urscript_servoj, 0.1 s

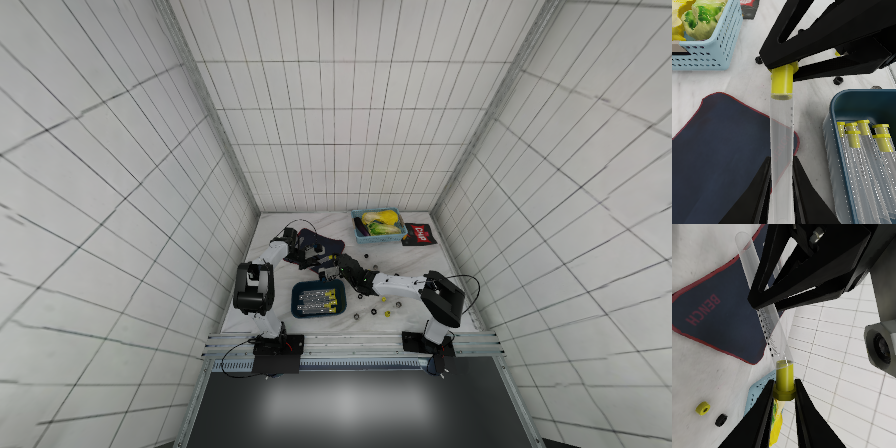R joints 63 102 59 15 26 -81, 327 74 151, 80 44 -41, 33 25 91, 21. L joints -4 99 66 -46 47 76, 322 154 111, 6 -74 -67, -100 -9 0, 18. Camera -126 69 923, 64 0 -76, -1 -100 0
servoj([1.1071, 1.7752, 1.0288, 0.2676, 0.4575, -1.4072]) # right
rq_move(197) # right
servoj([-0.0756, 1.7306, 1.1446, -0.8051, 0.8284, 1.3246]) # left
rq_move(205) # left

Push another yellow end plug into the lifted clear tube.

servoj([1.1348, 1.8084, 1.0386, 0.3020, 0.5114, -1.6080]) # right
rq_move(240) # right
servoj([-0.0761, 1.7318, 1.1462, -0.8143, 0.8460, 1.3297]) # left
rq_move(242) # left
